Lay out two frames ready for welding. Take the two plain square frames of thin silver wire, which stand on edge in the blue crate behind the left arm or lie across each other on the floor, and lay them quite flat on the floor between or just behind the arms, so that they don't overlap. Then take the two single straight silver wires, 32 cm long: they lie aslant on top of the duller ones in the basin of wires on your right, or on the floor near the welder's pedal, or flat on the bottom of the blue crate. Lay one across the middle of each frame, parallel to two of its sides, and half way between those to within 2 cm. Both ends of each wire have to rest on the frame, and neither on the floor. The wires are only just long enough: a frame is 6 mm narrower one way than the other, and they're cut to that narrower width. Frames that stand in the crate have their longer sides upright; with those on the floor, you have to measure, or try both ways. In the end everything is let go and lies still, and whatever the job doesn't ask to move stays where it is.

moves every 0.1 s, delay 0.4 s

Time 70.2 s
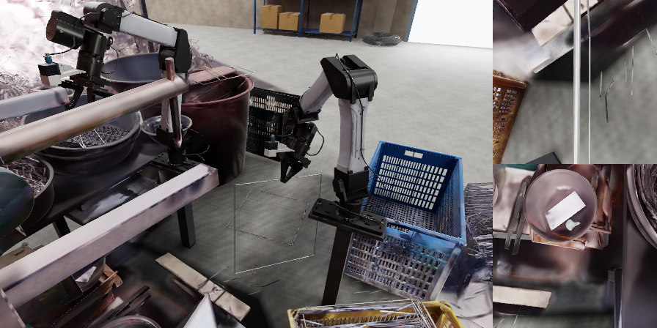C532 R392579439476588459413500550095 L529650461455576454468534588004

L487531517483520498496
L488532516482520497496
L490534514481519497496
L491534511480518496496
L492535508479518497496
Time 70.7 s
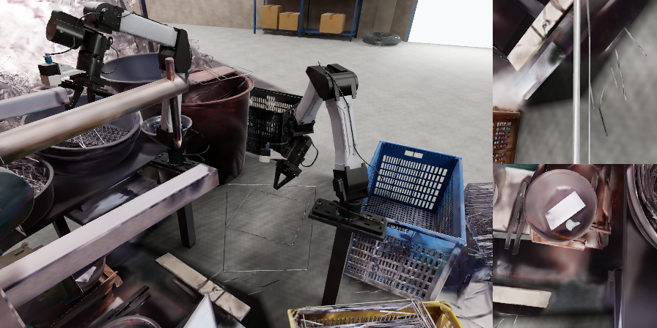C532 R392579439476588459413500550095 L524665471445570455491548587004

L493536505477518497496
L494537501475517498496
L494537499474516500496
L495536495473515502496
L495534492472514503496
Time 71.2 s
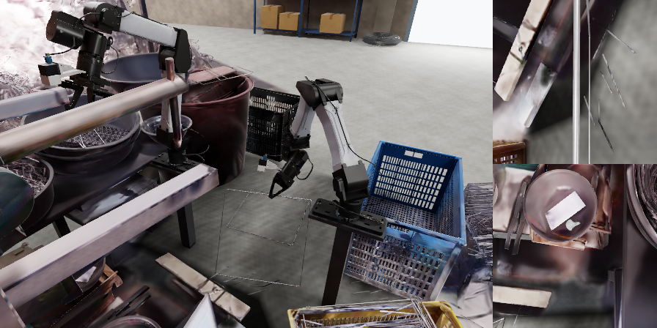C532 R392579439476588459413500550095 L521680477439565455508562578004

L495534488476512503496
L494534485479510503496
L494526483484507502496
L496529491493504499496
L498532498502503496497
